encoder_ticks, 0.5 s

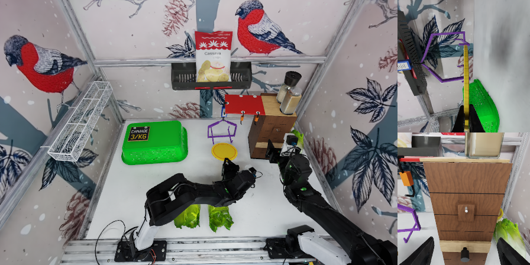R joints 12 55 27 25 17 1, 352 -281 252, 99 -9 -7, -9 -100 0, 79. L joints -66 117 70 18 -66 65, 336 -64 143, 98 5 -20, -20 4 -98, 5. Camera -130 67 884, 66 0 -75, -2 -100 -1
2180,2679,2351,2337,2241,2056,79,1302,3380,2841,2255,1299,2793,5

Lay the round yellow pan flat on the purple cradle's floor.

2180,2679,2351,2337,2241,2056,78,1301,3380,2849,2283,1291,2794,0
